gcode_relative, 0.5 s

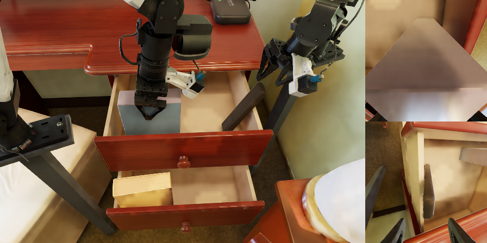R -62 -203 448, 14 33 -94, 31 88 35, 57. L -13 108 436, 6 19 -98, -94 34 0, 81. Camera -391 180 842, 57 -24 -79, -39 -92 0

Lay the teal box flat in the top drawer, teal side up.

T1 G91 G1 X0.0 Y0.0 Z0.0 A0.0 B0.0 C0.0 S56.4
T2 G91 G1 X-0.1 Y0.2 Z-1.3 A-0.4 B0.0 C0.1 S66.0
